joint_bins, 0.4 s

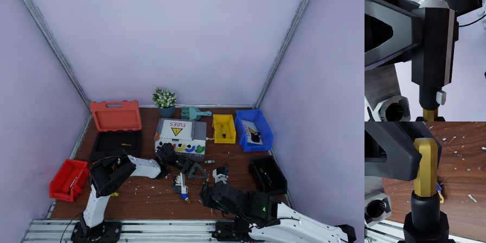R joints 68 33 41 -59 13 73, 100 -152 165, 44 49 -76, -3 -83 -55, 32. L joints -51 122 63 68 69 104, 168 -157 185, -51 -86 6, 30 -24 -92, 10. Camera -117 -69 877, 64 1 -77, 0 -100 -1

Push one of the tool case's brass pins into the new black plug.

136 126 137 115 135 137 140 128 127 128 128 123 130 0
